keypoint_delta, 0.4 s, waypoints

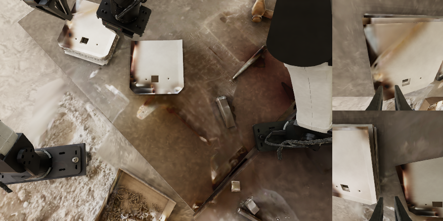R -114 443 298, -25 97 7, 92 26 -30, 16. L -271 443 354, 27 95 -13, 91 -30 -30, 17. Camera 516, -1 98 21, 100 1 0

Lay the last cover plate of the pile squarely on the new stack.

R643482455495498478489497497 L639479391501502539506498519
